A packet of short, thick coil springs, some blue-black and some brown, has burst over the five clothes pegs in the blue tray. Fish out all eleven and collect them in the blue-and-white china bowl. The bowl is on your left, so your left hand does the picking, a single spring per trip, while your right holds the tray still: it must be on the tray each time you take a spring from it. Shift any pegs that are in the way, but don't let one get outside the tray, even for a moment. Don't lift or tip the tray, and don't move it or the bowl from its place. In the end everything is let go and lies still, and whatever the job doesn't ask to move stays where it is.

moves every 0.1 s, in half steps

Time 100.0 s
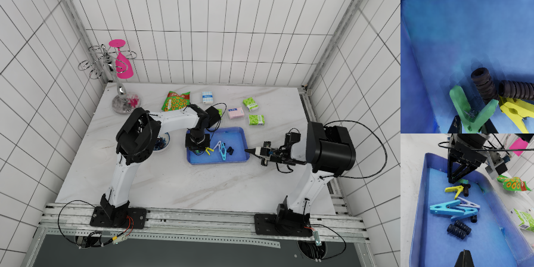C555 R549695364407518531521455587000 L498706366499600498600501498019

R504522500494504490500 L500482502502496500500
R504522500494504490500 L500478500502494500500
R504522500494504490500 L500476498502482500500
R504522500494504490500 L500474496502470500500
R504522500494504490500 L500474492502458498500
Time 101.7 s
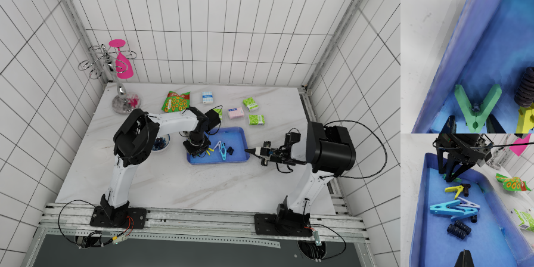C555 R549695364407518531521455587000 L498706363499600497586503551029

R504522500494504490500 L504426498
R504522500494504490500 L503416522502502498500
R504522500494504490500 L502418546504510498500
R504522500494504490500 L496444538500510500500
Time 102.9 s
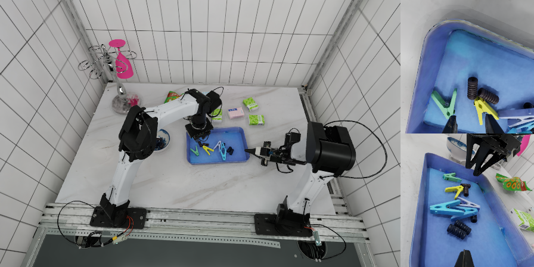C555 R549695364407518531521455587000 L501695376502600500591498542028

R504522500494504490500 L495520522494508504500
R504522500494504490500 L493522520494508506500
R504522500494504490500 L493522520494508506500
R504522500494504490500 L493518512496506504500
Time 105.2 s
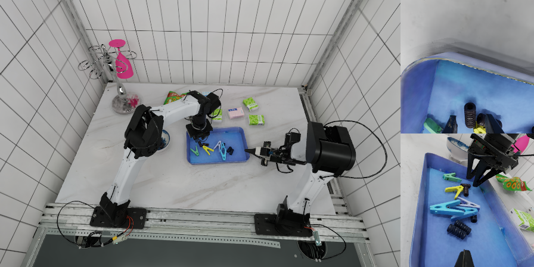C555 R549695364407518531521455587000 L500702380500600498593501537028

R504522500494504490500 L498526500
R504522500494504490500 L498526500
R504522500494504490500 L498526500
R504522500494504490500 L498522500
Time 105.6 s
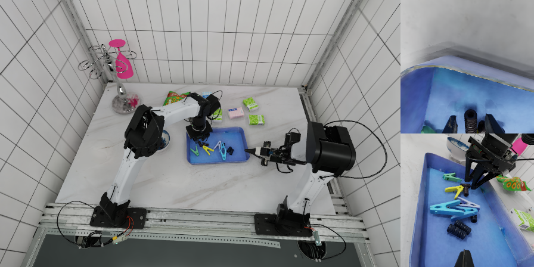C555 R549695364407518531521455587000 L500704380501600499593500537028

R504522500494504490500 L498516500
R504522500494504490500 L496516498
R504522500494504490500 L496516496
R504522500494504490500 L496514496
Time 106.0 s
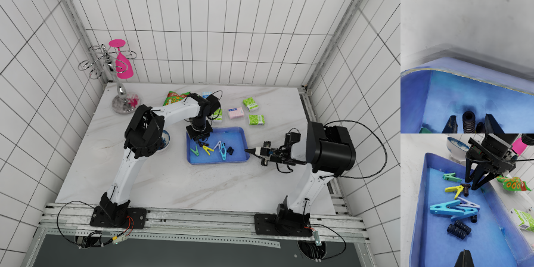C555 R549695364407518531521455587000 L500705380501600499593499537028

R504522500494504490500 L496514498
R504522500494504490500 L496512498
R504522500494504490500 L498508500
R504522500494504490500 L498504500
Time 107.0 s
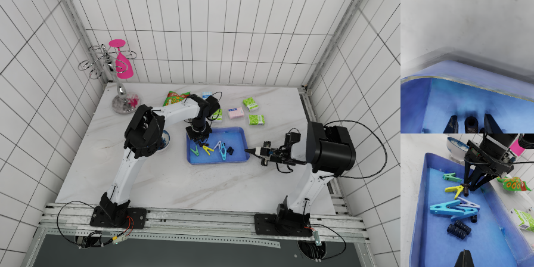C555 R549695364407518531521455587000 L500706380501600499593500537025

R504522500494504490500 L500500500500500500495
R504522500494504490500 L500500500500500500495
R504522500494504490500 L500498500500500500495
R504522500494504490500 L500498500500500500495
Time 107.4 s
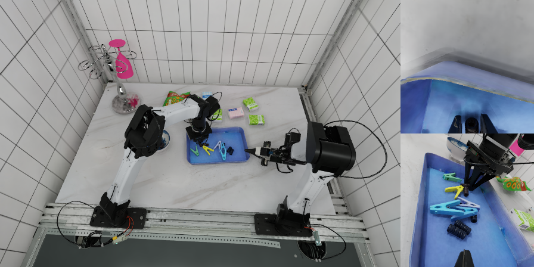C555 R549695364407518531521455587000 L500706380501600499593500537018

R504522500494504490500 L500498500500500500495
R504522500494504490500 L500498500500500500495
R504522500494504490500 L500498500500500500495
R504522500494504490500 L500498500500500500495
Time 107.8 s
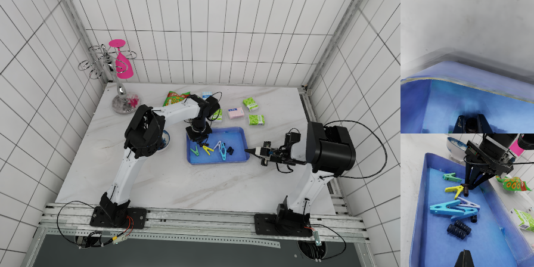C555 R549695364407518531521455587000 L500706380501600499593500537012

R504522500494504490500 L500498500500500500495
R504522500494504490500 L500498500500500500495
R504522500494504490500 L500498500500500500495
R504522500494504490500 L500484500500500500508
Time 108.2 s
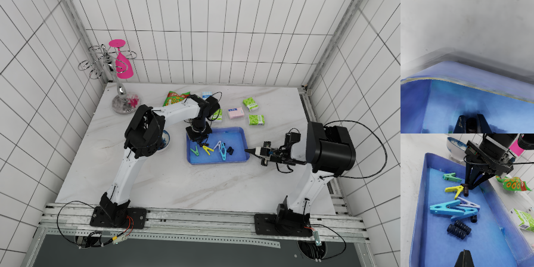C555 R549695364407518531521455587000 L500706380500600499593500537012

R504522500494504490500 L500470500
R504522500494504490500 L490440498502504500500
R504522500494504490500 L484410503506510498500
R504522500494504490500 L450392500508514498500
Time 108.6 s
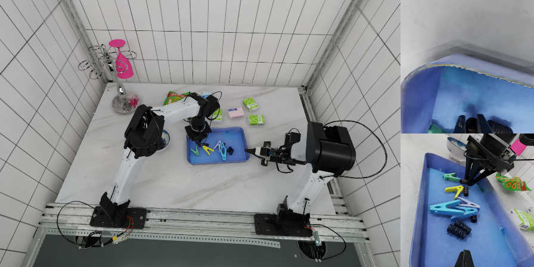C555 R549695364407518531521455587000 L498703378498600496594503535012

R504522500494504490500 L422372502512514493500
R504522500494504490500 L404382503514514493500
R504522500494504490500 L398412499512514495500
R504522500494504490500 L406446494510516498500
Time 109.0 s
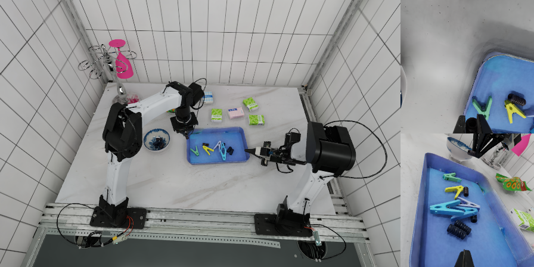C555 R549695364407518531521455587000 L483689379501600500595499531012

R504522500494504490500 L440472493506514500500
R504522500494504490500 L442474499508514498500
R504522500494504490500 L440470505512514495500
R504522500494504490500 L420466504514514495500
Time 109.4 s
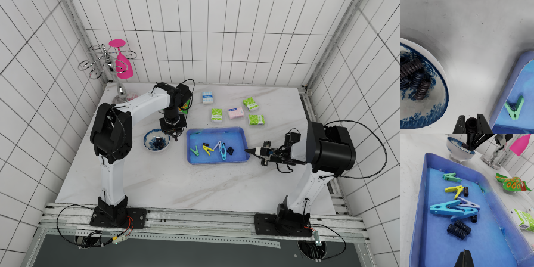C555 R549695364407518531521455587000 L472689377499600497597502526012

R504522500494504490500 L440464509516512493500
R504522500494504490500 L442466511516512493500
R504522500494504490500 L440474509516514493500
R504522500494504490500 L424482504514516495500
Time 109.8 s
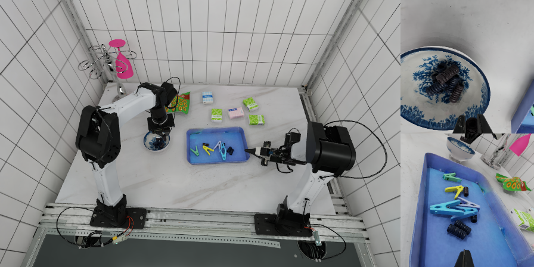C555 R549695364407518531521455587000 L460687376500600499597500522012

R504522500494504490500 L442480507514512495500
R504522500494504490500 L458492510516514493500
R504522500494504490500 L473504511516516493500
R504522500494504490500 L472516509516514495500
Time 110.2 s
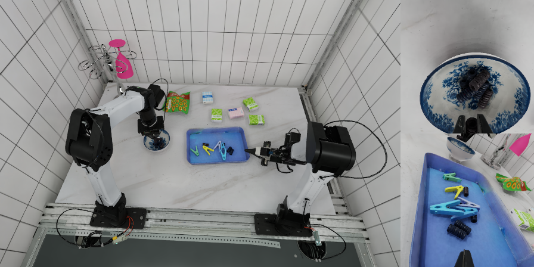C555 R549695364407518531521455587000 L451690375500600500598500518012

R504522500494504490500 L473510513516510493500
R504522500494504490500 L485498519518508493500
R504522500494504490500 L497494520518510493500
R504522500494504490500 L505494520518510493500
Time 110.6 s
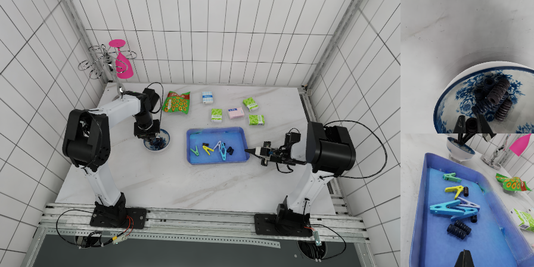C555 R549695364407518531521455587000 L447694375500600501599500515012

R504522500494504490500 L507498516516508493500
R504522500494504490500 L505498514516506493500
R504522500494504490500 L505496516516506493500
R504522500494504490500 L505496516514506493500
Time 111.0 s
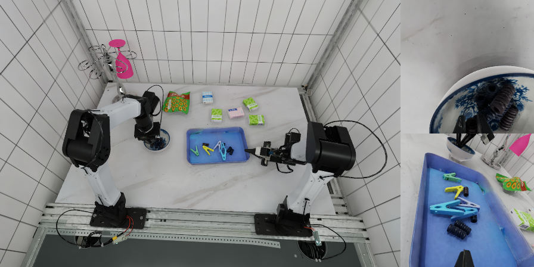C555 R549695364407518531521455587000 L447697375501600502599499511012

R504522500494504490500 L507494518514504493500
R504522500494504490500 L507490516514504493500
R504522500494504490500 L507488514512502493500
R504522500494504490500 L507486512512502495500
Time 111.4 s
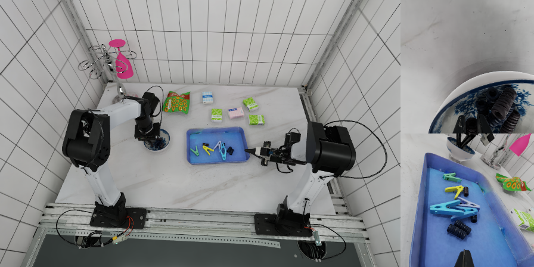C555 R549695364407518531521455587000 L447698376501600503599499510012

R504522500494504490500 L507484512512500495500
R504522500494504490500 L507484512510500496500
R504522500494504490500 L506482510510500496500
R504522500494504490500 L506482510510500496500
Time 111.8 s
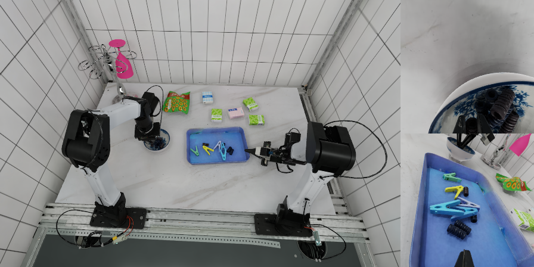C555 R549695364407518531521455587000 L447698376502600505599498510012

R504522500494504490500 L504484508508500496500
R504522500494504490500 L504492504
R504522500494504490500
R504522500494504490500 L502504498
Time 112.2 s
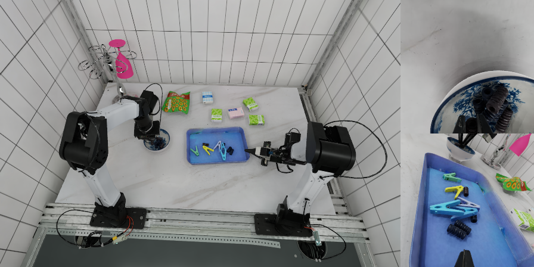C555 R549695364407518531521455587000 L447696377502600508599497510012

R504522500494504490500 L500504498
R504522500494504490500
R504522500494504490500
R504522500494504490500 L500500498498500500514
R504522500494504490500 L500496500498500500512
R504522500494504490500 L504464500498504502507
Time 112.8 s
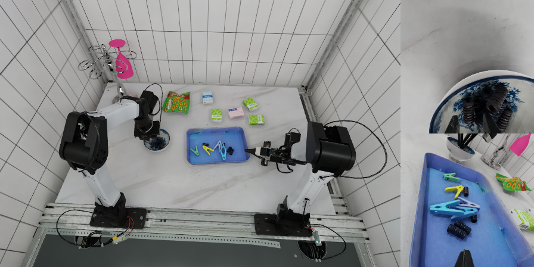C555 R549695364407518531521455587000 L447696377503600508599497510024

R504522500494504490500 L510430502496508502500
R504522500494504490500 L540422504498512502500
R504522500494504490500 L566430503498512502500
R504522500494504490500 L582454490494512504500
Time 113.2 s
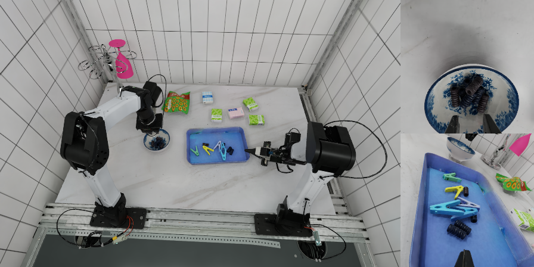C555 R549695364407518531521455587000 L454685379504599510600495504024

R504522500494504490500 L585480486488510505505
R504522500494504490500 L584500490488504507505
R504522500494504490500 L584512492488502507500
R504522500494504490500 L560512493490500506500
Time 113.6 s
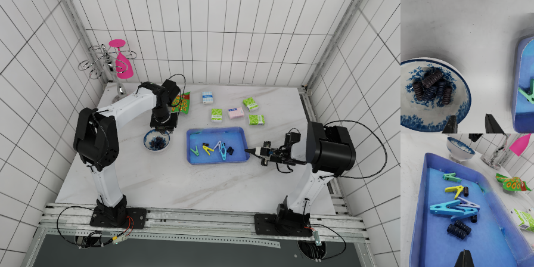C555 R549695364407518531521455587000 L468684377504600506600496497028

R504522500494504490500 L560512499494500506507
R504522500494504490500 L564516501494500506507
R504522500494504490500 L580520504494502506500
R504522500494504490500 L564520501496502506500
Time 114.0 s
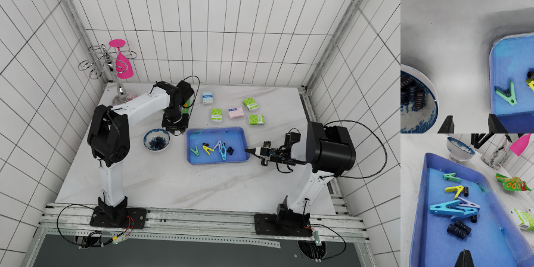C555 R549695364407518531521455587000 L479685378504600504600497494034

R504522500494504490500 L562526499496502506507
R504522500494504490500 L562530501496500506507
R504522500494504490500 L576534508496502506500
R504522500494504490500 L560532505496500506500
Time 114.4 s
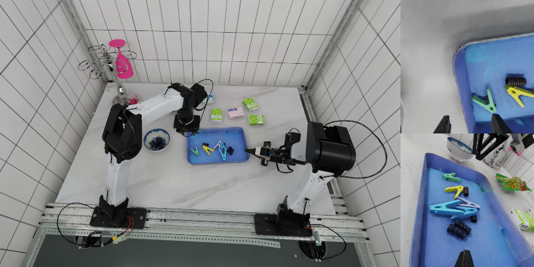C555 R549695364407518531521455587000 L490689378503600503600497491040

R504522500494504490500 L558534497494502508500
R504522500494504490500 L550530498496502508500
R504522500494504490500 L552528502496502506500
R504522500494504490500 L546530500496502506500
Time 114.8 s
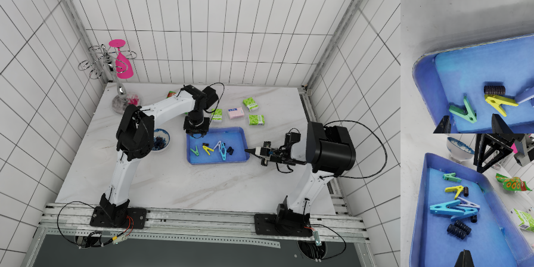C555 R549695364407518531521455587000 L499693379503600502599497488040

R504522500494504490500 L534526494496502508500
R504522500494504490500 L526522497496502508500
R504522500494504490500 L522520495496502506500
R504522500494504490500 L520520497496502506500
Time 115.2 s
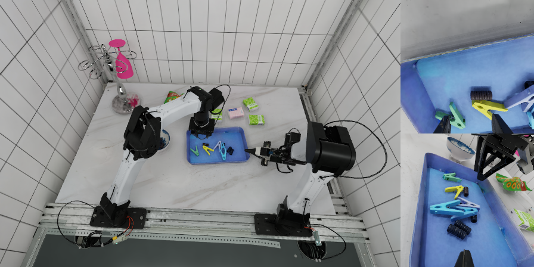C555 R549695364407518531521455587000 L504694379503600501599498486040

R504522500494504490500 L518522495494502508500
R504522500494504490500 L518522495494502508500
R504522500494504490500 L518522493494502506500
R504522500494504490500 L516522491494502506500
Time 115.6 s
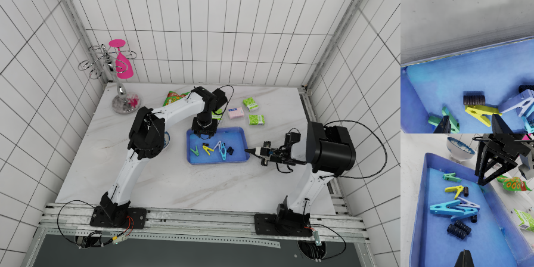C555 R549695364407518531521455587000 L506695379502600501599498485040

R504522500494504490500 L512518491496502506500
R504522500494504490500 L510516494496500506500
R504522500494504490500 L504516492496500506500
R504522500494504490500 L504516492496500506500
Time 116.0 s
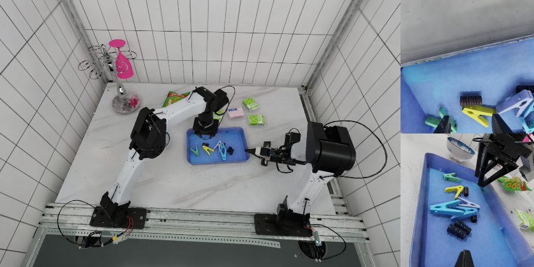C555 R549695364407518531521455587000 L507696379502600500599498484040

R504522500494504490500 L502516492496500506500
R504522500494504490500 L502516494496500506500
R504522500494504490500 L502514494496500504500
R504522500494504490500 L500508496
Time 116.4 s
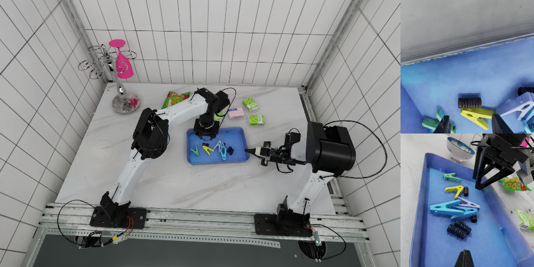C555 R549695364407518531521455587000 L508698378500600498599500484041

R504522500494504490500
R504522500494504490500
R504522500494504490500
R504522500494504490500
R504522500494504490500
R504522500494504490500 L500512500
R504522500494504490500 L500522500
R504522500494504490500 L500524500
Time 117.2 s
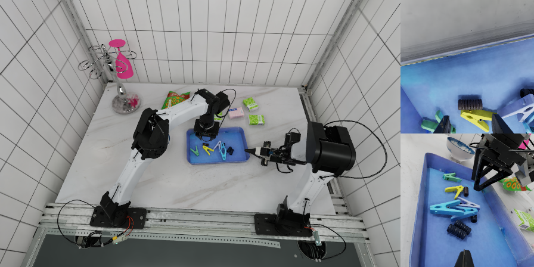C555 R549695364407518531521455587000 L507699378500600498599500484041

R504522500494504490500 L500528498
R504522500494504490500 L502526502
R504522500494504490500 L502528500
R504522500494504490500 L500526500
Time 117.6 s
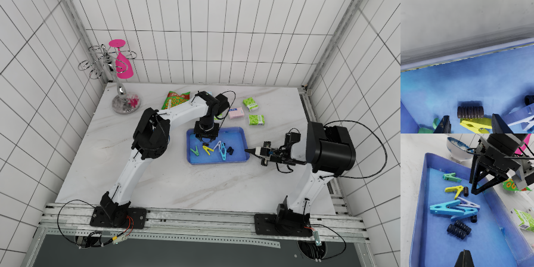C555 R549695364407518531521455587000 L507702378500600498599500484041

R504522500494504490500 L500530500
R504522500494504490500 L500530500
R504522500494504490500 L500528500
R504522500494504490500 L498524498
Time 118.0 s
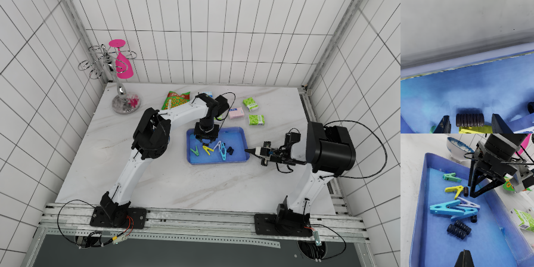C555 R549695364407518531521455587000 L508704378500600499599500484041

R504522500494504490500 L498522498
R504522500494504490500 L498518498
R504522500494504490500 L498516498
R504522500494504490500 L496516496
